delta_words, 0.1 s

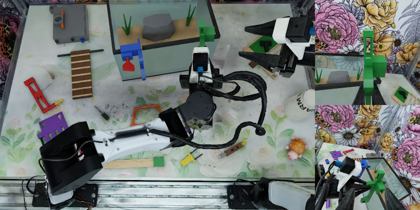R 173 422 285, -91 24 34, 24 -36 90, 46. L 105 553 346, 7 -9 99, 98 -17 -9, 12. Camera 844, -1 94 34, 100 2 0

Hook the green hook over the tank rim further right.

R left 2 down 7 tipnear 2 ccw 1 tipleft 1 close 1 L right 19 down 29 away 27 tipnear 5 ccw 7 tipleft 4 close 12
